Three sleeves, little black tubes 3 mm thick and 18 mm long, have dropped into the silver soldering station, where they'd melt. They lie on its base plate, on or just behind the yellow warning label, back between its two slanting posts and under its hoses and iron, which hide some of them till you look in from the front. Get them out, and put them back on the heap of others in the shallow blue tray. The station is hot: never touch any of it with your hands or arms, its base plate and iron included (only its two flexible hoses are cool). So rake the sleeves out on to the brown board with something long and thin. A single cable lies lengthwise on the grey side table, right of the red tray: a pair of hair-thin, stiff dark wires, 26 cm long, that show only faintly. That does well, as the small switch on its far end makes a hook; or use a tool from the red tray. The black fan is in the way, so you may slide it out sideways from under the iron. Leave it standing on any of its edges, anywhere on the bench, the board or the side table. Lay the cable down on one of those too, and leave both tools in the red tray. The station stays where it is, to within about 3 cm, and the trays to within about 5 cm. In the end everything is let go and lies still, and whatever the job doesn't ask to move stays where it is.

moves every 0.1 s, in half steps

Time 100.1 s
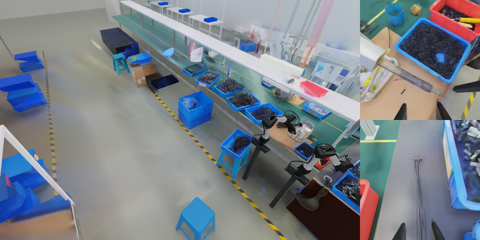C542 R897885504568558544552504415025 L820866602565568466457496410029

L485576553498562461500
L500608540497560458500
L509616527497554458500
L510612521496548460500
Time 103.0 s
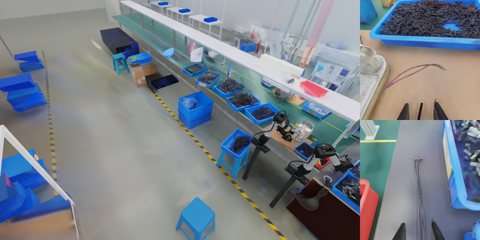C542 R897885504568558544552504415025 L830906607561547437426508434024

L496524503501498507495
L498518504502498505495
L498514504504498504495
L498514504504498504495
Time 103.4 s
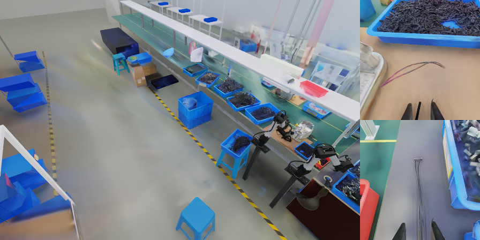C542 R897885504568558544552504415025 L830907607561547436425507434017

L498514504504498504495
L497514505503498504495
L498512504503498504495
L498512504503498504495
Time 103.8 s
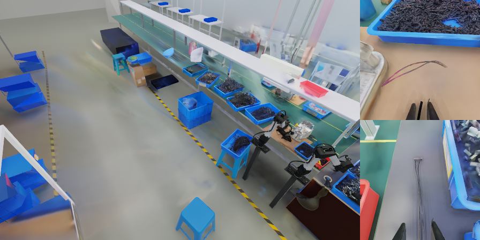C542 R897885504568558544552504415025 L830908607561548437426508434009

L496510503500498504495
L496510503500498504495
L495512502
L495510502
